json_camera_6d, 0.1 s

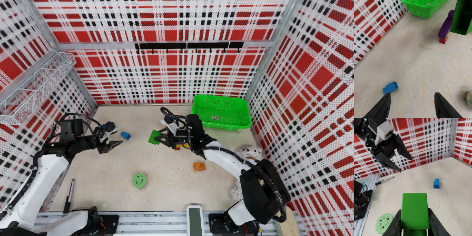R -88 82 670, -96 1 26, 20 -60 77, 31. L -281 89 681, 59 -8 80, 55 77 -33, 56. Camera 805, -1 -64 -77
{"right": {"position": [-0.088, 0.082, 0.670], "rotation": [-0.169, -0.799, -0.577, 0.201, -0.601, 0.774], "gripper": 0.031}, "left": {"position": [-0.281, 0.089, 0.681], "rotation": [0.590, -0.636, -0.498, 0.549, 0.768, -0.330], "gripper": 0.056}}

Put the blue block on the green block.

{"right": {"position": [-0.054, 0.076, 0.674], "rotation": [-0.134, -0.973, -0.188, 0.368, -0.225, 0.902], "gripper": 0.000}, "left": {"position": [-0.299, 0.072, 0.717], "rotation": [0.403, -0.878, -0.257, 0.824, 0.471, -0.315], "gripper": 0.058}}
